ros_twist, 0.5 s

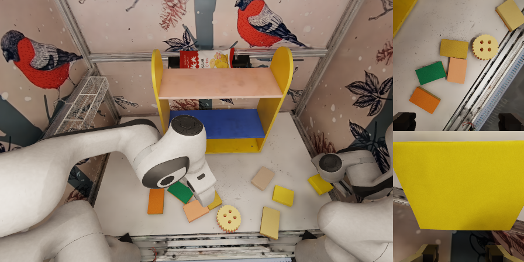R 317 -564 48, 18 -54 -82, 94 33 -1, 45. L 180 100 306, -3 2 -100, -83 -55 1, 78. Camera -88 73 894, 64 0 -77, -1 -100 -1

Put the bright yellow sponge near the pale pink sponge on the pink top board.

right_twist: {linear: {x: -0.029, y: 0.078, z: -0.030}, angular: {x: 0.00, y: 0.00, z: 0.00}}
right_gripper: {position: 0.045}
left_twist: {linear: {x: 0.000, y: 0.000, z: 0.000}, angular: {x: 0.00, y: 0.00, z: 0.00}}
left_gripper: {position: 0.078}
